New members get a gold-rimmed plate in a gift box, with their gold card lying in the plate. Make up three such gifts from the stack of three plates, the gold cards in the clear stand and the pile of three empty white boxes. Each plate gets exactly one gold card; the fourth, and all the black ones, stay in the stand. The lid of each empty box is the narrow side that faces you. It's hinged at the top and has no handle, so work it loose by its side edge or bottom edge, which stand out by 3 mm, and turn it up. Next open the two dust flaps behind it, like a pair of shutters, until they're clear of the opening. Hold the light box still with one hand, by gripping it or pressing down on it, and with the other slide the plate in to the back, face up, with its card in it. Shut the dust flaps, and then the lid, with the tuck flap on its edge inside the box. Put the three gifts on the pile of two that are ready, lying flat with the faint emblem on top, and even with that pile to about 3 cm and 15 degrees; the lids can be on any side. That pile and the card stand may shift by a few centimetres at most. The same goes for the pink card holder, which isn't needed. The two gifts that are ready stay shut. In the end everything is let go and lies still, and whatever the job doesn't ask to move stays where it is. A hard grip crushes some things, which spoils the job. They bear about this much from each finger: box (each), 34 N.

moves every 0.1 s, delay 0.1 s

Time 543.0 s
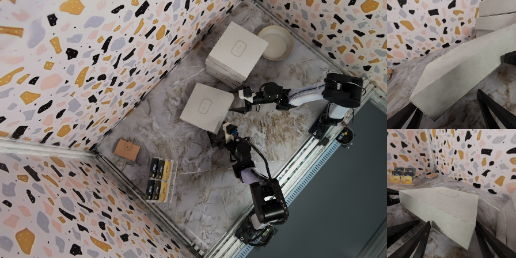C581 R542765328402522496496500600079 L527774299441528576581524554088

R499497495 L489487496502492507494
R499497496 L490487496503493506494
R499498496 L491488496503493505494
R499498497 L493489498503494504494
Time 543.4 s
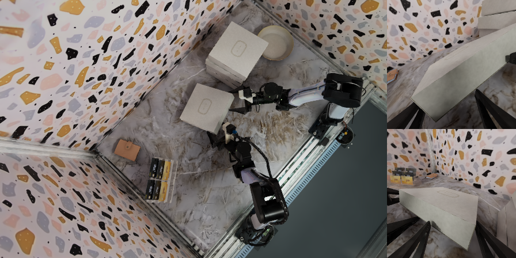C581 R542765327402521495495500600079 L526773298438526574579526556080

R499499498 L494489498503495504494
L495490499503496504494
L496490500503496503494
L496490500503497503494
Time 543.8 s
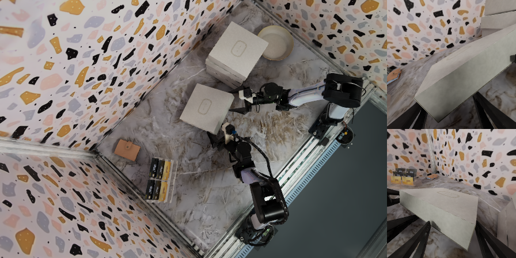C581 R542765327402521495495500600079 L525773297436526573577527558072

L497490501503497503494
L497491501503498503494
L498490502503498503494
L499490502503499503494
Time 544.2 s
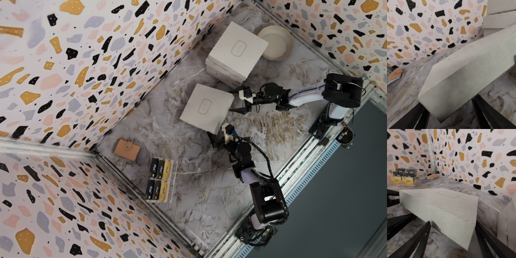C581 R542765327402520495495500600079 L524773297435526572576528559065

L499491503503499503494
L500491503503500502494
L500491503503500502495
R500501498 L501491504503500502500
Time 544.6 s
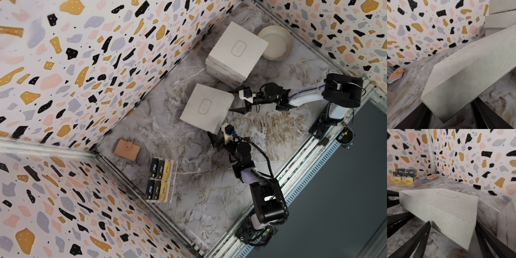C581 R542764327402520495495500600079 L524773297434525571575528560058

R500501498 L501491504503500502500
R500501498 L501491504503501502500
R500501498 L501491504503501502500
R501505498500499498500 L501491504503501502500
R501508497499499497500 L501491504503501502500
R502511498499500495500 L501492504503500502500
R503514498499500494500 L501493503
R503515499499501493500 L501495502502500501500
R503516501499502493500 L500497502
R503516505500504493500 L500498501501500500500
R503516508500506493500 L500499501
